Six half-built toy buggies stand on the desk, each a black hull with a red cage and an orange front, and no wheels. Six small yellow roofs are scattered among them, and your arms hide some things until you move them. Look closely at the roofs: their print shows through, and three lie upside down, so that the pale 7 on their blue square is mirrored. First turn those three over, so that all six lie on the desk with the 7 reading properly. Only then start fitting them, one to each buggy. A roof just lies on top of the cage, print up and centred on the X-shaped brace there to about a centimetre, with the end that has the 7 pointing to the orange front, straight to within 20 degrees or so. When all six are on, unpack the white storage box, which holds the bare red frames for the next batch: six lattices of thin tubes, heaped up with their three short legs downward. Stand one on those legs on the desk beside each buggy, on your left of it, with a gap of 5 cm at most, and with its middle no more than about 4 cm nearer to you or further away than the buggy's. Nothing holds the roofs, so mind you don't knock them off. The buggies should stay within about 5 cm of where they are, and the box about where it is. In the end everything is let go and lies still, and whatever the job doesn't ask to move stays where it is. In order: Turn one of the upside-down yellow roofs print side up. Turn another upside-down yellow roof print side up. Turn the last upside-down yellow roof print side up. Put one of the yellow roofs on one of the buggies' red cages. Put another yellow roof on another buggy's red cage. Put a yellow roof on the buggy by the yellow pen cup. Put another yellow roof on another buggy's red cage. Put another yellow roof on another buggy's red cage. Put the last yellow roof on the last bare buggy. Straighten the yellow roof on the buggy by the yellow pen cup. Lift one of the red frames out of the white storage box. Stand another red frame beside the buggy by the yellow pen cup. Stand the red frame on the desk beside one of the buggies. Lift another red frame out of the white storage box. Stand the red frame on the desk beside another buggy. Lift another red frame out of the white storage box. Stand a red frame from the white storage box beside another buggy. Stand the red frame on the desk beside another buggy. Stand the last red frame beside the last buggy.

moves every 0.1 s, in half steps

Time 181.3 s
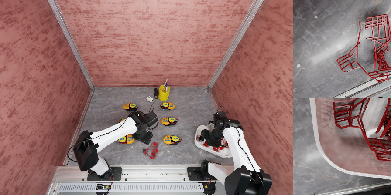C551 R594694319486599502592514464056 L500693317509599496591490459059

R574466513518490506500 L549508493502482509500
R554472512514488504500 L536508493504486507500
R552474511515486503500 L537508495504486507500
R556472510517486501500 L539506493504484507500
R571470513518492500500 L546508492505484509500
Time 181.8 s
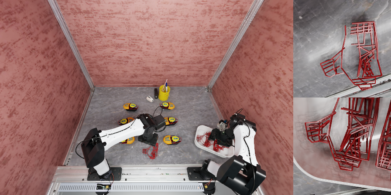C551 R608691320485599508591517463056 L508695315506600496594493466059

R556472513517492499500 L535508492502486509500
R543474514517490499500 L528508492502488509500
R537474516517490499500 L523506496504488507500
R538474517517492499500 L521504498505490509500
R534476516514494498500 L517506496505490509500
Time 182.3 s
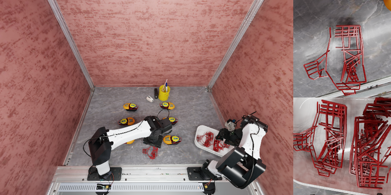C551 R618689321485598512592519465056 L514696313504600497596495471059

R529478515514494498500 L513504494504492507500
R524478513513496497500 L510504497504494507500
R522478513513498497500 L509502498504494507500
R520478514513498497500 L509504498504496507500
R521480516513498497500 L507504496502496509500
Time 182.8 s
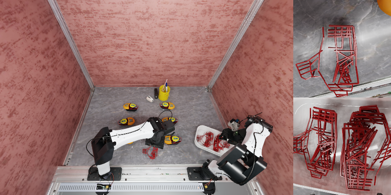C551 R622689321485598514592519466056 L516697312503600498597496475059

R521480516513498497500 L507504496502496509500
R517480514513498497500 L504502499504498507500
R512480514512498498500 L500502500504498507500
R506480513512498498500 L497502500504500507500
R503482513509498498500 L497502500504500507500
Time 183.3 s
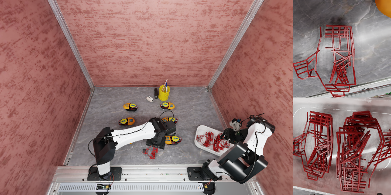C551 R624688322485598515592519467056 L517697312502600498597497476059

R505482512509500498500 L497502500502500506500
R505482512509500498500 L497502500502500506500
R502484509509500498500
R500490506
R498494501
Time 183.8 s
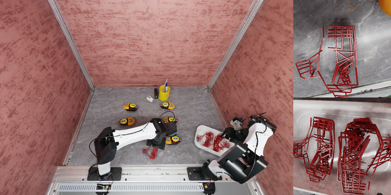C551 R625687323485597518592520468056 L517697312500600499597500476059

R498496501
R500496500
hold
hold
hold
